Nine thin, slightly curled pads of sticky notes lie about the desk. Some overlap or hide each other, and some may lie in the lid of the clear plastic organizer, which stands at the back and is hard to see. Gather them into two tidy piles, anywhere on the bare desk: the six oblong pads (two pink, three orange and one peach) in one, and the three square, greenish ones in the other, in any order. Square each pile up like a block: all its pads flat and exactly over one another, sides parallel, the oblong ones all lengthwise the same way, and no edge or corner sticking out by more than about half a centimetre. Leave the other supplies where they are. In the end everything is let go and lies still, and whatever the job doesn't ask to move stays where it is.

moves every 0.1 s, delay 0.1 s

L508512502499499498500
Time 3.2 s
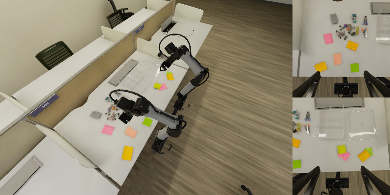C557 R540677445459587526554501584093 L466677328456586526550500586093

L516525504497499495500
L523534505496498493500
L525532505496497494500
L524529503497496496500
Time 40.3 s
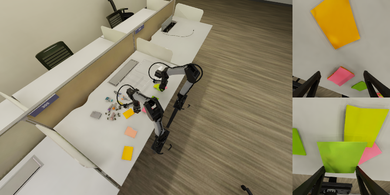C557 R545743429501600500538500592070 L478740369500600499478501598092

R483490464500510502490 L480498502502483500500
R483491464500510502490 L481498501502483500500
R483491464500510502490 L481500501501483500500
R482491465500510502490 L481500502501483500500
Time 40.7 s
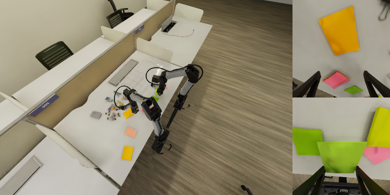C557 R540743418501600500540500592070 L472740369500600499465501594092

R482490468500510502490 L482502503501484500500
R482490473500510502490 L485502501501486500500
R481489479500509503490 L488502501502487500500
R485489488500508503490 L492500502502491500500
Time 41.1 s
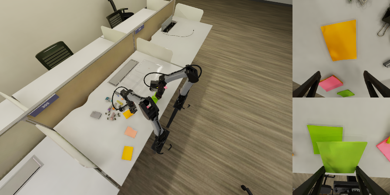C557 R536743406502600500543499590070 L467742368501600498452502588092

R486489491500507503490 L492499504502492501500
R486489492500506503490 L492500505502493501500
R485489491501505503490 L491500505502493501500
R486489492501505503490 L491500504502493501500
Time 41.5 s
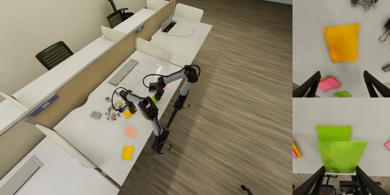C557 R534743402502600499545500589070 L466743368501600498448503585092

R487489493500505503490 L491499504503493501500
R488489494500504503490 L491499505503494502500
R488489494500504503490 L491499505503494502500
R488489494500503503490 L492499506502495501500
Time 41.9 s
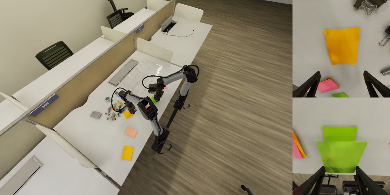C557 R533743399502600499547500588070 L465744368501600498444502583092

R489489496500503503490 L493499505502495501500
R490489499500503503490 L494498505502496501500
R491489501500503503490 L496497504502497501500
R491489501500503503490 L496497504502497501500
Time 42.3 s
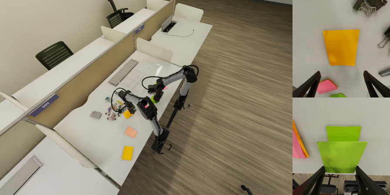C557 R532743398502600499547500588070 L464744368501600498443502582092

R492489501500502503490 L496497504502498501500
R492489501500502503490 L496498504502498501500
R494491501500502503490 L497499503
R498494501 L499500502
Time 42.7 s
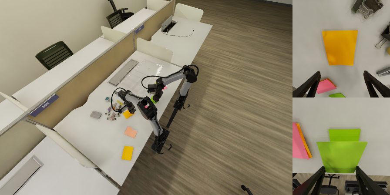C557 R530741398500600499548501588070 L463744369500600499441501581092

R500497501
R500497501
R499497501
R499497500
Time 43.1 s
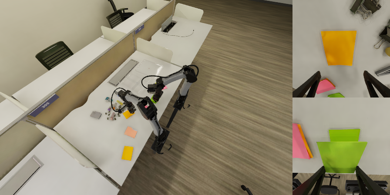C557 R530741398500600499549501587070 L463744369500600500441500581092

R499497500
hold
hold
hold
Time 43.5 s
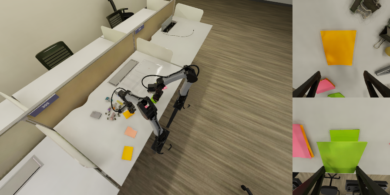C557 R530740398499600499549501587070 L463744369500600500441500581092

hold
R497508506 L496507494499500499500
R495514510500499499490 L493513490
R494517512 L492515488498500498500
R495521509 L495518490498501498500
R498522506 L499518494498502498500
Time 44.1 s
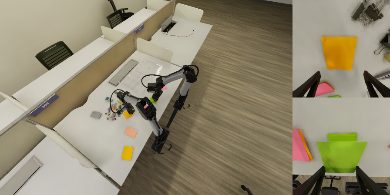C557 R528742401498600499550502587070 L460746367500600499438501579092

R500522504 L501516496
R503522503500498497490 L501514496
R504521502500499497490 L501513496
R504521502500499497490 L502513497
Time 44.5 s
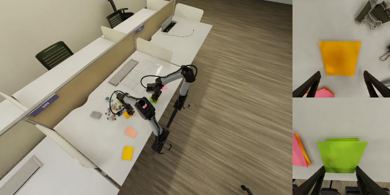C557 R526745401497600499549502587070 L460750366501600499439501579092

R505521502500499497490 L502514497
R506520502500499497490 L503513497
R506517502500499497490 L503510498
R506514502500499497490 L503507498
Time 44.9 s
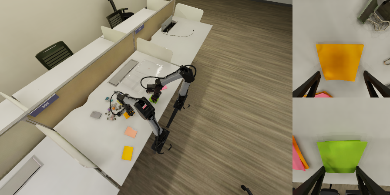C557 R526747401497600499549502587070 L460752366501600499439501579092

R506513501500499497490 L503505497
R507513501500499496490 L503505497
R508513501500499496490 L504505497
R507511501500499496490 L503504497
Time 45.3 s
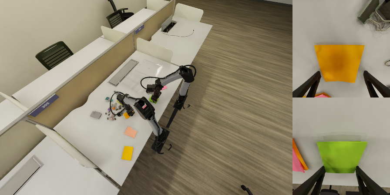C557 R527750401498600499549502587070 L460753366501600499439501580092

R504505501 L502502498
hold
hold
hold
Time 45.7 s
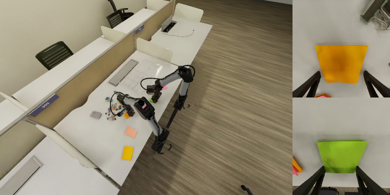C557 R528751401500600499549501587070 L460754365501600498440502580092

hold
R501500500500500500524 L501500500499500500468
R501500500500500500524 L501500500499500500468
R501500500500500500518 L501500499499500500482
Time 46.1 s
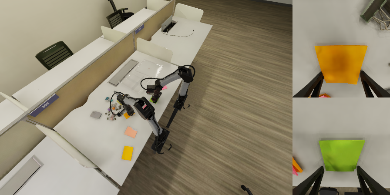C557 R528751401500600499548501587092 L460754366501600498440502580073

L501500499499500500489
L500500499499499500489
L500500499499500500489
R499488500 L500486500
R499476499 L501473500
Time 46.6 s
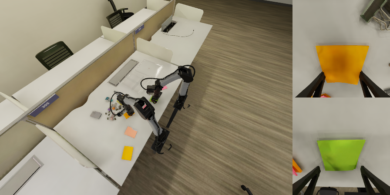C557 R528751401500600499548501587092 L460754365502600498440502580073

R500467504501500502500 L507465501500507500490
R498460509502500505500 L512461503502513502490
R501466519502500506500 L523465504503520502490
R505474527503499505500 L530467506504524503490
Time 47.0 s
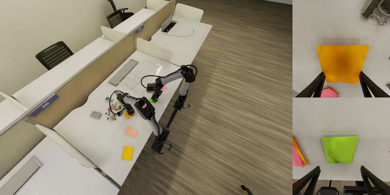C557 R528743404497600499549502587092 L464748365504600496447506585073

R507483532504499505500 L536475505503525503490
R507488533505498505500 L537482504503526503490
R508492533506497506500 L536486504503526503490
R509495534506497506500 L533487505504526504490
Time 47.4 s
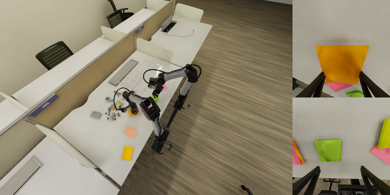C557 R531739414493600502551502586092 L477745365505600494471507595073

R507496535506496507500 L530487508506525504490
R504495536506496508500 L529487509507525504490
R502495535506496508500 L530487510507525504490
R501495535506496508500 L531487510507525504490
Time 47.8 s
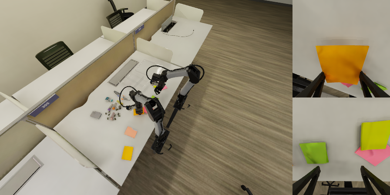C557 R536740425489599506552501585092 L489744365504600494496507600073

R501496534506496508500 L532488511507525504490
R501497534506495509500 L532488511507525503490
R500498531505495509500 L529489510507524503490
R498498527505495509500 L525489510507521503490
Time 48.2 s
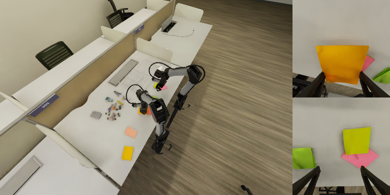C557 R539741436485598510552499585092 L501743366502600494522505597073

R495498522504495508500 L520490509507517503490
R493497514503495507500 L511490509507511503490
R493499511503496506500 L509490508507509502490
R494501509502497505500 L508490508507508502490
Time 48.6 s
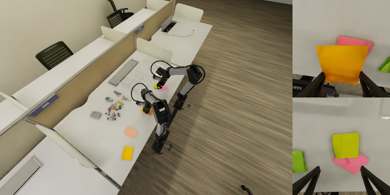C557 R540741442480597513550499586092 L506743367502600494536505593073

R495502509502498505500 L509490508507509502490
R495502509501498505500 L509490508507508502490
R495503509501498505500 L508490508507507502490
R495503508501498504500 L508490508506507502490
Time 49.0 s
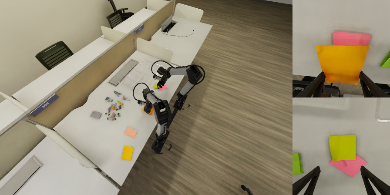C557 R540742444478597514550499587092 L509743367501600495542504591073

R495504508501498504500 L508490508506507502490
R494502506501499504500 L506490508506506502490
R494501504501499503500 L503490507506504502490
R493500502500499503500 L500490506506502502490
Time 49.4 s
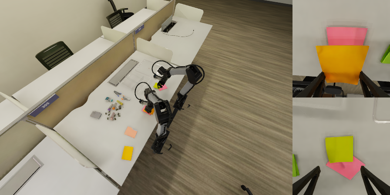C557 R541743447477596515550499587092 L512743367501600495548504588073

R494500501 L499490506506501502490
R494500501 L499490506506501502490
R494499501 L499491506506501501490
R495499501 L499495504504501501490
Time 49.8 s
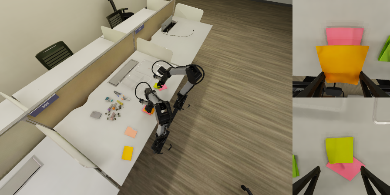C557 R540743447476596515549499587092 L512741368500600499548501588073

R497499501 L500499502
R498499501
R498499501
hold
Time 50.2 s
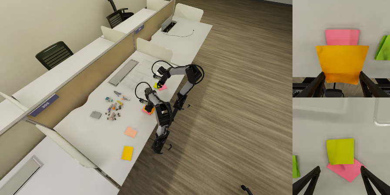C557 R539743447474596514549500587092 L512741369499600500549500587073

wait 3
R493504505500497500500 L495506503
R488508508499495501500 L490511505499499500490
R484510511499494501500 L486515507
R486503510501495502500 L489514505
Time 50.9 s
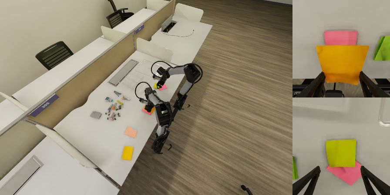C557 R538747447476596511546502589092 L511742370499600501550500587073

R488501509502496503500 L490514505
R490501507502497503500 L492513505
R491504506501498502500 L492514504
R493504505 L492515502
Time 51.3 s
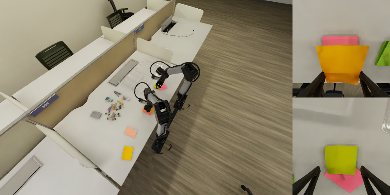C557 R536749449474596510544502590092 L509745371499600501550499587073

R494504505 L494516500
R495503504 L495516498
R496505503 L496517498
R498504502 L496514498
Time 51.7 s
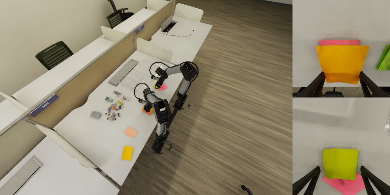C557 R535750450474596511543502590092 L509747372499600502550499587073

R499504500 L496511499
R501503499 L496509498
R501503498 L496508498497499500490
R502503497 L497508497497499499490
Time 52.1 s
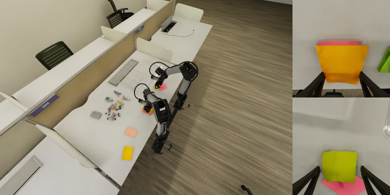C557 R534750451472595512543501590092 L508748372499600502550499587073

R502503497 L497508497497499499490
R502503497 L497505497
R502503498 L498502499
R502502498
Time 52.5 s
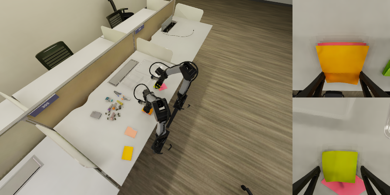C557 R534751450473596511543502590092 L508750371500600500549501587073

hold
hold
hold
hold
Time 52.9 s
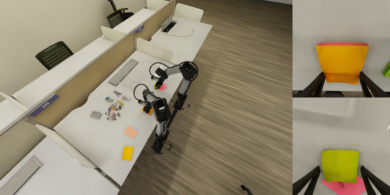C557 R534751450473596511543502590092 L508750371500600499549501587073

R500499501500500501469 L500500500500500500521
R499499501500499501469 L499500501500500500521
R500499500500500501482 L499500501500500500516
R500499500500500500491 L500499501
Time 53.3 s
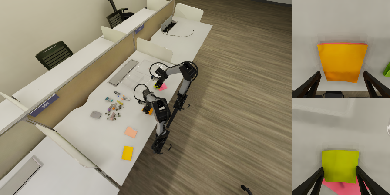C557 R534751450473596510543502590071 L508751371500600499549501587092

R500499500500500500491
R499499500500500500491 L499498501
R499489500 L500485501
R499479499 L501471501
R498470496 L497464492
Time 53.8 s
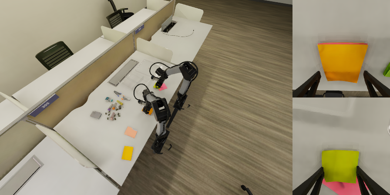C557 R535751450473596510543503590071 L508749371500600499549501587092

R496462495 L493462482501499500500
R495466486502501501490 L487471468
R495474476 L483479462499498500500
R496484469 L482489459
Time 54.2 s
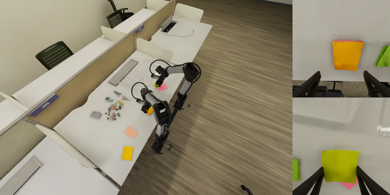C557 R533742446471595511541502591071 L502739367499600501546499589092

R498490469500504498490 L485497456498500499500
R501496469500506498490 L485499456
R502499468500506498490 L484499458499501500500
R502500469501507498490 L483498460
